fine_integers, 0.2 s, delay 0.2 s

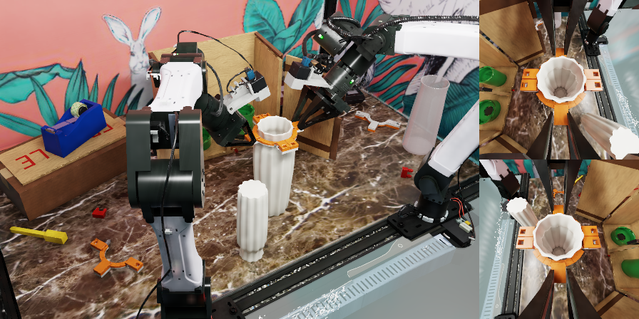R 203 -74 215, 7 72 -69, 99 -10 0, 19. L 215 52 214, -7 -70 -71, -100 9 1, 19. Camera -474 480 797, 67 -40 -62, -51 -86 0
20278,-7380,21506,-18503,-16640,-7833,1941,21468,5246,21439,16812,-18242,6760,1938

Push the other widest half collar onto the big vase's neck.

20265,-7592,21554,-18548,-16619,-8023,768,20837,6097,21904,16625,-18334,6467,3230
